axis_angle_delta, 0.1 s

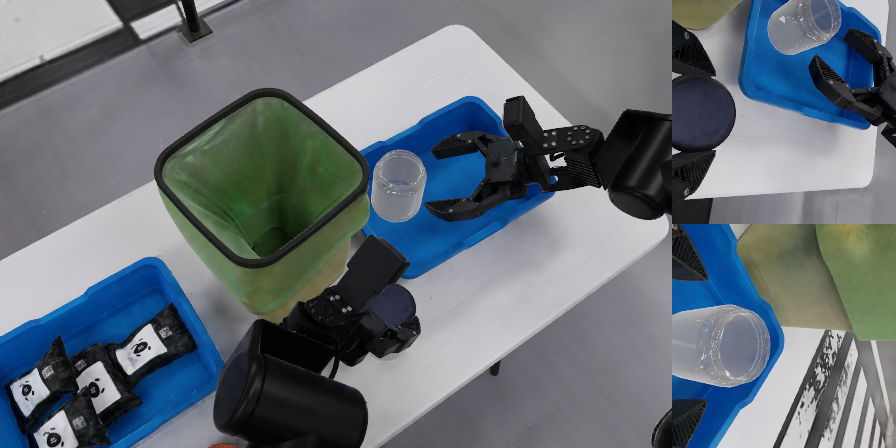R 544 -198 96, 60 63 -50, 72 -69 0, 100. L 391 -18 134, 13 -66 -74, -98 -18 0, 69. Camera 168 220 953, 40 -26 -88, -55 -83 0

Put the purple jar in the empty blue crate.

right position: -1.7 0.7 1.7; rotation: -0.33 -0.14 0.93 6.8; gripper: 10.0
left position: -0.1 -0.1 1.2; rotation: -0.27 -0.37 -0.89 2.7; gripper: 2.7
